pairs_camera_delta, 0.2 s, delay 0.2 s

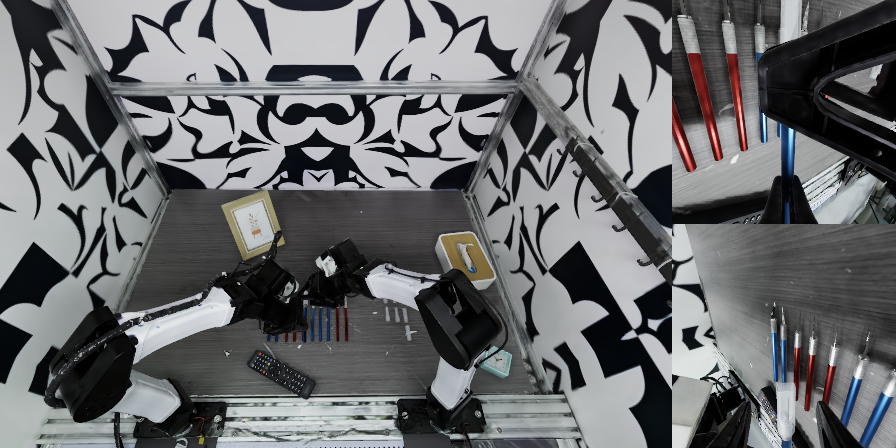R -77 201 872, -77 42 49, 64 48 60, 45. L -85 261 823, 54 52 66, 84 -37 -40, 7. Camera 885, 1 -63 -78

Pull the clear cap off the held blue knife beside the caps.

R: position x=-2 y=+6 z=+5 rotation rx=+0.2 ry=+0.5 rz=+0.6 grip=+1 | L: position x=+3 y=-1 z=-1 rotation rx=+0.3 ry=+1.0 rz=-0.3 grip=-7
